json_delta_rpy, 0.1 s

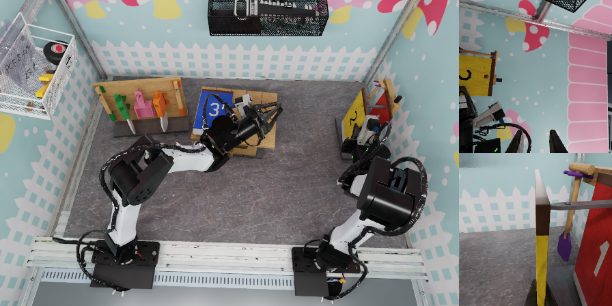R 403 -423 149, 99 -9 -10, -9 -100 -1, 4. L 374 -140 276, 53 -82 24, 6 31 95, 23. Camera -139 -19 922, 48 2 -87, 4 -100 0

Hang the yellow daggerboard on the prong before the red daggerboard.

{"right": {"position": {"x": 0.0, "y": -1.8, "z": 0.2}, "grip": 0.00}, "left": {"grip": 0.25}}
